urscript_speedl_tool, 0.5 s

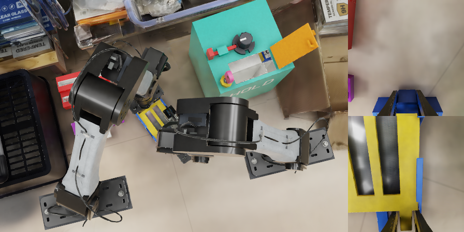R 38 1139 120, -11 98 15, 81 0 59, 24. L -88 1138 242, -4 100 4, 81 1 59, 28. Camera 1157, 0 99 17, 100 0 0

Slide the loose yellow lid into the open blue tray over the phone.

speedl(in_tool([0.001, 0.000, 0.000, 0.00, 0.00, 0.00]), a=5) # right
rq_move(198) # right
speedl(in_tool([0.000, -0.002, 0.000, -0.01, 0.00, 0.00]), a=5) # left
rq_move(255) # left
